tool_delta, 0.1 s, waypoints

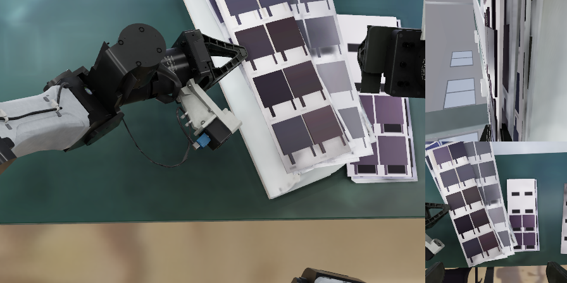R 340 710 295, -1 89 46, 100 0 1, 92. L 197 919 366, 92 20 35, -18 98 -8, 9. Camera 1021, 17 95 25, 98 -17 0

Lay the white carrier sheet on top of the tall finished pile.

R500500500 L497494479499499500501
